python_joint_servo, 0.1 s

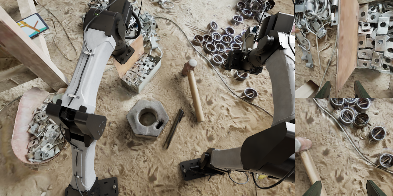R joints -28 89 83 -58 -3 -6, 330 -399 191, 42 -17 -89, -37 -93 0, 63. L joints -27 132 147 -84 -12 24, 464 32 194, 40 2 -91, -69 -65 -32, 37. Camera 45 4 682, 40 -8 -91, -19 -98 0
right.servo_j([-0.493, 1.546, 1.457, -1.016, -0.049, -0.104])
right.gripper.move(0.063)
left.servo_j([-0.471, 2.305, 2.568, -1.469, -0.208, 0.425])
left.gripper.move(0.037)

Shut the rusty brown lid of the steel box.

right.gripper.move(0.064)
left.servo_j([-0.464, 2.244, 2.373, -1.344, -0.220, 0.437])
left.gripper.move(0.030)
